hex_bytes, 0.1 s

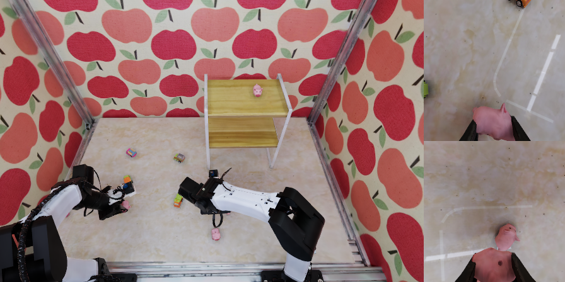R 29 813 357, 22 90 38, 97 -22 -3, 35. L -332 827 355, 42 88 22, 41 3 -91, 35. Camera 890, 0 78 63, 100 0 0

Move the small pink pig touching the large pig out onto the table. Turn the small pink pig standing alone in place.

7CB7737CF83078777CA987FA8037E58078B27CDAC8
